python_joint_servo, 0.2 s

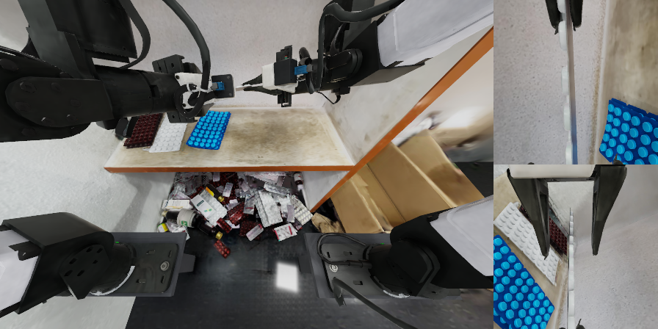R joints 12 96 45 19 -68 -90, 324 -1 535, 11 98 -19, 50 11 86, 4. L joints -20 60 24 11 8 76, 314 94 527, 80 -42 -42, -50 -8 -87, 41. Camera 1 1 688, 58 1 -81, 0 -100 -1
right.servo_j([0.210, 1.674, 0.781, 0.339, -1.192, -1.579])
right.gripper.move(0.004)
left.servo_j([-0.352, 1.055, 0.416, 0.194, 0.133, 1.321])
left.gripper.move(0.041)

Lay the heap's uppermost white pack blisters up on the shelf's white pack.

right.gripper.move(0.000)
left.servo_j([-0.361, 1.063, 0.419, 0.198, 0.131, 1.302])
left.gripper.move(0.042)
